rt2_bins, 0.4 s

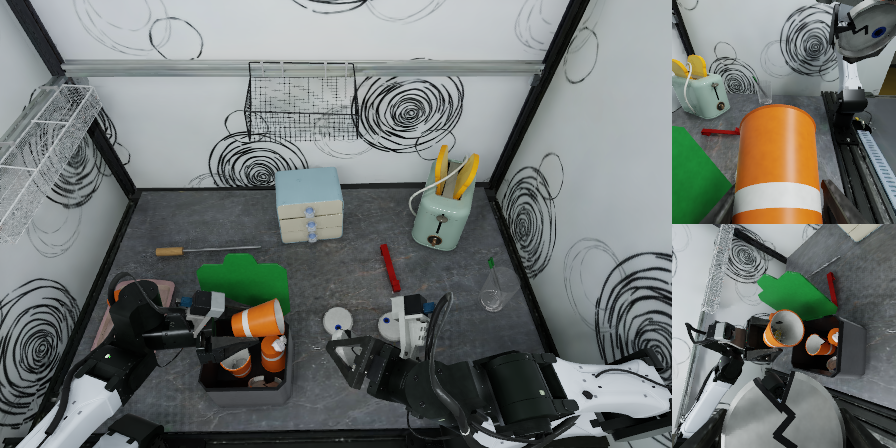R 83 -79 329, 54 74 -41, 12 -54 -83, 74. L 171 92 246, 13 -98 -12, -99 -13 -3, 54. Camera -132 -48 895, 63 -2 -77, -2 -100 1

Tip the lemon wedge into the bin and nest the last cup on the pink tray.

0 128 128 128 128 128 128 86 127 145 122 158 128 128 170
